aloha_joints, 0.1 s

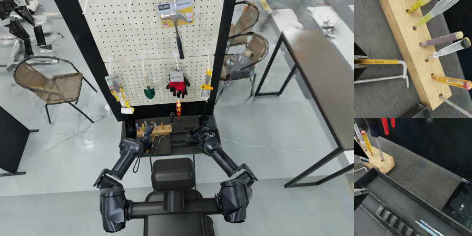R joints -23 -25 34 -92 -120 4 -59, 544 -109 185, 52 31 -79, -64 -48 -61, 38. L joints -28 23 -36 -78 39 59 9, 535 162 71, 49 -17 -85, -38 -92 -4, 7. Camera -159 -25 1448, 55 -1 -84, -6 -100 -3
[-0.489, 0.410, -0.624, -1.369, 0.684, 1.023, 0.156, 0.06, -0.394, -0.437, 0.592, -1.601, -2.096, 0.074, -1.023, 0.35]

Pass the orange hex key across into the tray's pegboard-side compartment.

[-0.477, 0.425, -0.647, -1.501, 0.690, 1.070, 0.182, 0.00, -0.403, -0.436, 0.617, -1.641, -2.094, 0.124, -1.007, 0.36]
